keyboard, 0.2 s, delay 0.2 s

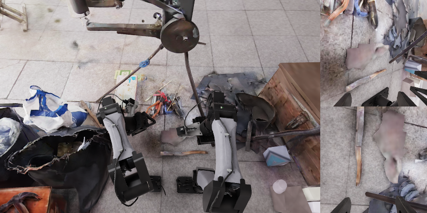R 159 768 322, -20 97 10, -14 -13 98, 59. L -48 767 372, 70 66 29, 67 -74 8, 59. Camera 933, 0 86 52, 100 0 0

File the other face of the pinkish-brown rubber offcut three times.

-
